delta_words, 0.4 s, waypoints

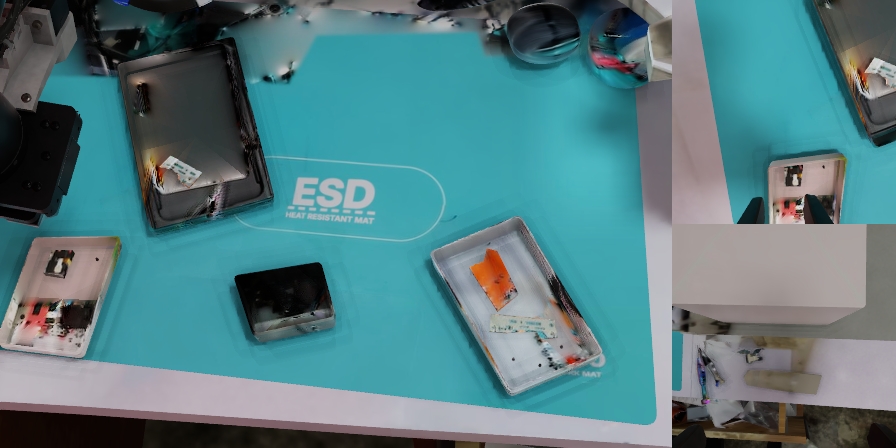R 365 387 257, 1 89 46, 100 2 -6, 92. L -269 633 362, -3 99 16, 98 6 -21, 24. Camera 703, -10 88 46, 99 11 0

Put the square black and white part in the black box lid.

R right 0 L right 2 down 22 near 14 tipnear 5 cw 1 tipright 2 close 1
